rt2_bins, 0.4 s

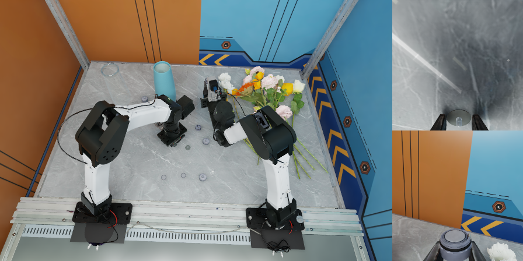R 483 -58 166, 96 24 15, 23 -97 11, 25. L 284 76 14, 0 0 -100, 72 -70 0, 26. Camera -139 -12 837, 51 0 -86, 3 -100 2

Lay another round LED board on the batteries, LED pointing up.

0 128 128 128 128 128 128 255 127 129 128 128 128 128 255
